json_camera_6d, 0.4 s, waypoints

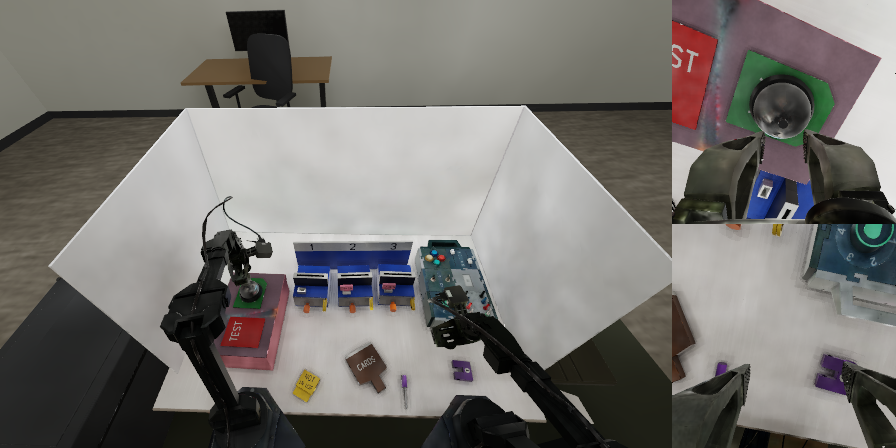R 318 315 807, -2 41 91, 99 -14 9, 66. L -305 186 957, 4 69 72, -32 -68 66, 32. Camera 1010, -3 -69 -72
{"right": {"position": [0.318, 0.315, 0.807], "rotation": [-0.167, -0.902, 0.399, 0.986, -0.142, 0.091], "gripper": 0.066}, "left": {"position": [-0.305, 0.186, 0.957], "rotation": [-0.948, 0.252, -0.194, -0.316, -0.678, 0.664], "gripper": 0.032}}

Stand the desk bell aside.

{"right": {"position": [0.318, 0.315, 0.807], "rotation": [-0.167, -0.902, 0.399, 0.986, -0.142, 0.091], "gripper": 0.066}, "left": {"position": [-0.307, 0.196, 0.965], "rotation": [-0.947, 0.253, -0.198, -0.319, -0.677, 0.663], "gripper": 0.031}}
